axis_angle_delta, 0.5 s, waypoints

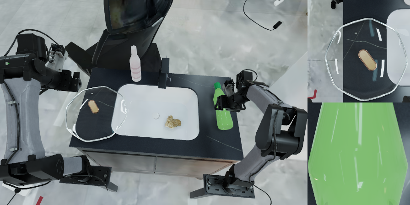R 356 -305 48, 17 18 -97, 6 -98 -17, 60. L 270 358 304, 45 0 -89, 0 -100 0, 92. Camera -101 25 864, 49 2 -87, 7 -100 2

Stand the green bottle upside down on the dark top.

right position: -0.4 -0.2 2.0; rotation: -0.85 0.21 -0.48 0.6; gripper: 1.9
